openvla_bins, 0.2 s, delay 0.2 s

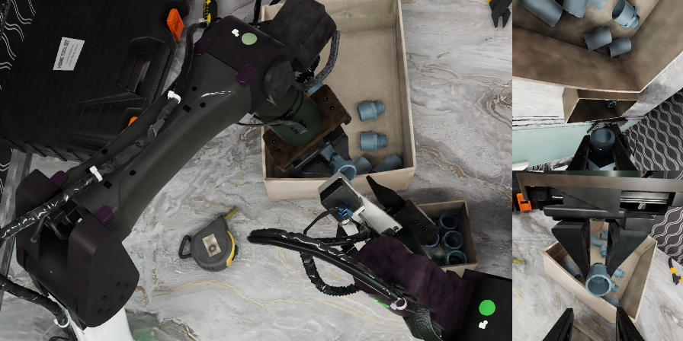R 128 33 713, -26 -60 75, 73 -63 -25, 41. L 105 -13 745, 58 47 67, 76 -61 -23, 23. Camera 868, -15 -36 -92

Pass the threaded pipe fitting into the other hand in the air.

128 128 128 128 128 128 112 129 128 128 128 128 128 33
